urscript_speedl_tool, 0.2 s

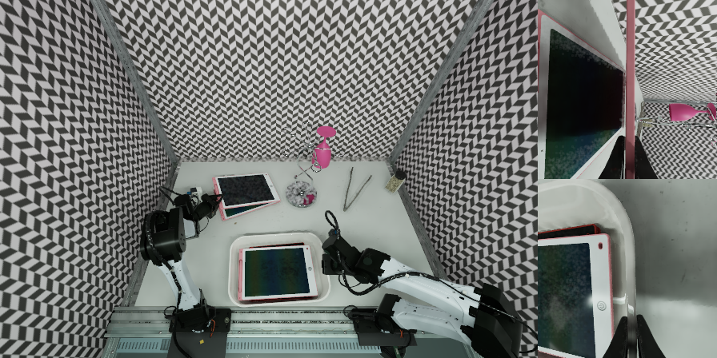R 198 836 279, -24 90 35, 97 24 5, 8. L -213 825 562, 60 24 76, 24 -96 11, 6. Camera 910, -1 78 63, 100 1 0

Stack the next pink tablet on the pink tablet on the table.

speedl(in_tool([0.000, 0.000, 0.000, 0.00, 0.00, 0.00]), a=5) # right
rq_move(255) # right
speedl(in_tool([-0.004, -0.010, 0.009, 0.18, 0.00, 0.10]), a=5) # left
rq_move(201) # left
